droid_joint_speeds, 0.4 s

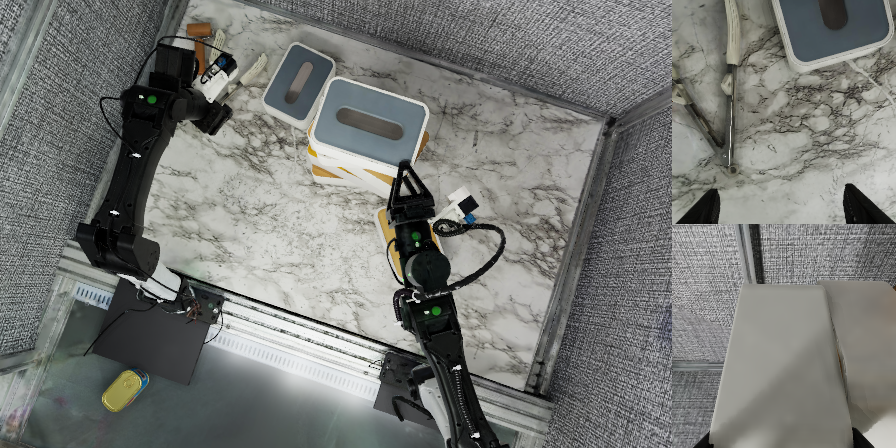R joints 34 71 58 13 5 90, 370 -84 374, 89 46 -1, -1 1 -100, 59. L joints 6 105 102 -65 9 27, 428 321 200, 38 -12 -92, -39 -92 -4, 65. Camera 167 -29 1199, 10 3 -99, 31 -95 0

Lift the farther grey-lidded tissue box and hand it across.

[-0.01, -0.01, -0.01, 0.01, -0.02, 0.01, 0.00, 0.00, 0.00, 0.00, 0.00, 0.00, 0.00, 0.30]
